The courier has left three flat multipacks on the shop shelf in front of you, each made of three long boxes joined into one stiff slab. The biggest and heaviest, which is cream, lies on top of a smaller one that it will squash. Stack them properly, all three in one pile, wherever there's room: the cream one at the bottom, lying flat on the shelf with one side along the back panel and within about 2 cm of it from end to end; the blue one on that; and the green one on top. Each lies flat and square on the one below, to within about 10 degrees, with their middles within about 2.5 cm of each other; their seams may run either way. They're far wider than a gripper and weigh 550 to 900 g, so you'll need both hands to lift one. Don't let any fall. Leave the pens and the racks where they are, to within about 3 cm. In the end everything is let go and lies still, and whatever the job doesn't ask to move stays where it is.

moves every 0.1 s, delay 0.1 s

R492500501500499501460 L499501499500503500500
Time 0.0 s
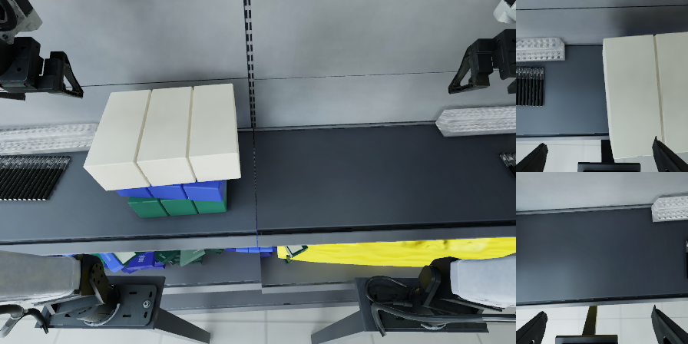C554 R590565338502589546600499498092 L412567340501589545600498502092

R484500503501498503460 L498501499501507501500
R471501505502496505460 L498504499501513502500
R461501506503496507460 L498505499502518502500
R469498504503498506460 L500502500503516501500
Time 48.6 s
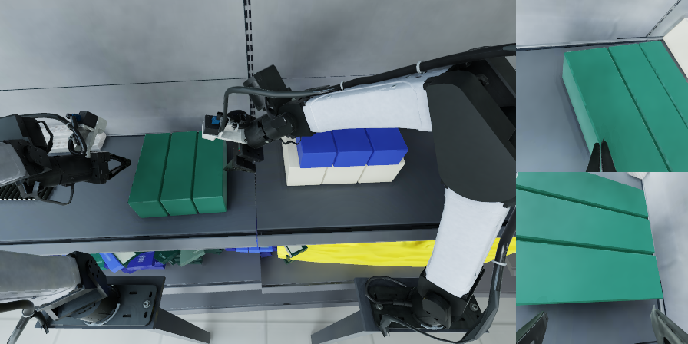C554 R478617352430569519495468595090 L419620347548561563588466466000

R512510508500505495500 L484500506500496505500
R510508506500504497500 L489502503499497504500
R507506504 L493503501499498503500
R506505502 L495501501
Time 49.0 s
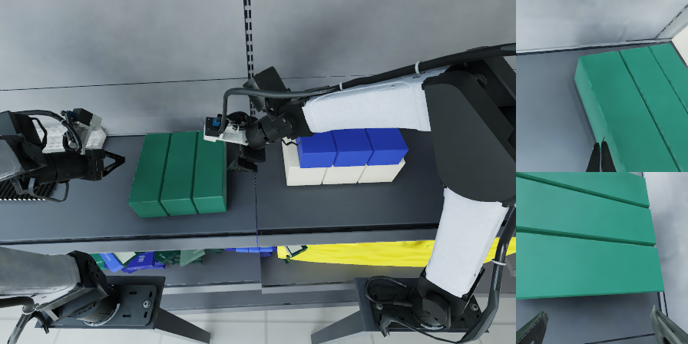C554 R480619353433571522497468595090 L415620348544563564590469469000

R505505501 L498500501
R503504499
R502504498
R502504497
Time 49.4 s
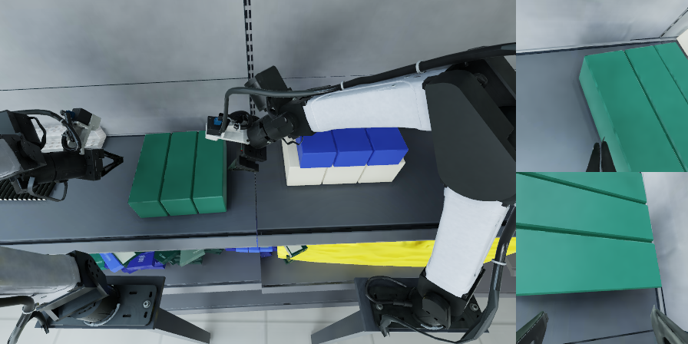C554 R481619353434571522497468595090 L415620348543564564590470469000

R501503498
hold
hold
hold
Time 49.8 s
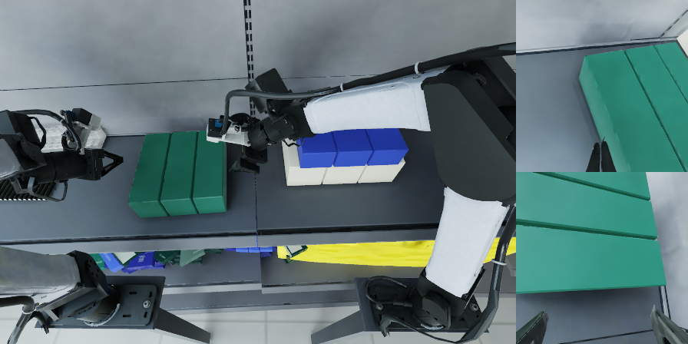C554 R481620353434572522497468595090 L415620348543564564590470469000

R500507499499499499500 L500512499497500497500
R500515498497499497500 L499523499493500495500
R499524499496499496500 L501530499491500494500
R498526500495499495500 L502526500491500494500
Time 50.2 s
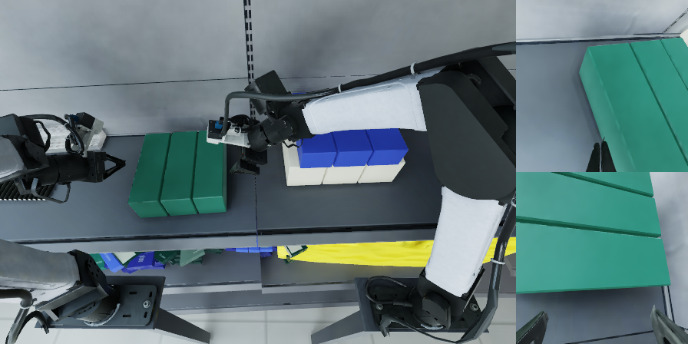C554 R481623353435573521497470595090 L415625348545566561589466471000

R497520500496499496500 L503519501493500495500
R495511502498499498500 L505514501495500496500
R492503504500499500500 L506512500496500497500
R491500505501499500500 L506510499496500497500
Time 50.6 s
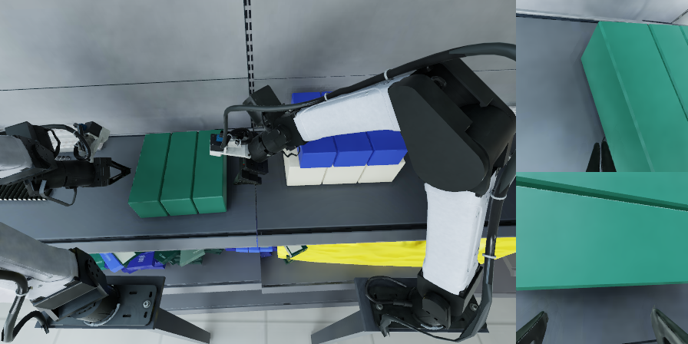C554 R483632351440578516495477597090 L414631348548568556588460474000

R491499504501499500500 L508511498495500497500
R491498504 L507510499496500497500
R491497505501499500500 L508508499496500497500
R491496505 L510507498496500498500
